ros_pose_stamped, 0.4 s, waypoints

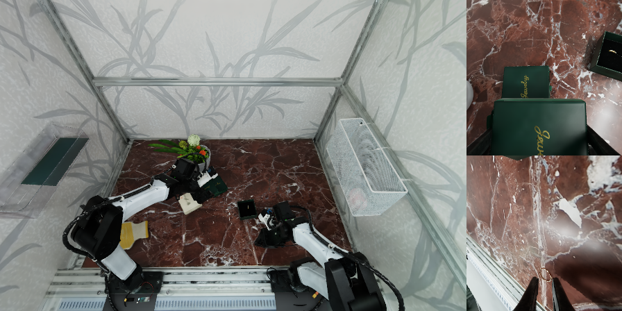R 133 -170 27, -2 59 -81, 12 -80 -58, 17. L 349 51 106, 36 -52 -77, -86 -51 -5, 85. Camera -115 -59 905, 63 -1 -77, -1 -100 0
right_pose: {position: {x: 0.1333, y: -0.1704, z: 0.0271}, orientation: {x: -0.949, y: -0.060, z: -0.009, w: 0.309}}
right_gripper: {position: 0.0169}
left_pose: {position: {x: 0.3493, y: 0.0511, z: 0.1058}, orientation: {x: 0.815, y: -0.471, z: 0.304, w: 0.144}}
left_gripper: {position: 0.0849}

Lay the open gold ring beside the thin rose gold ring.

right_pose: {position: {x: 0.1482, y: -0.1777, z: 0.0714}, orientation: {x: -0.956, y: -0.070, z: -0.007, w: 0.286}}
right_gripper: {position: 0.0175}
left_pose: {position: {x: 0.3492, y: 0.0509, z: 0.1060}, orientation: {x: 0.815, y: -0.472, z: 0.304, w: 0.145}}
left_gripper: {position: 0.0820}
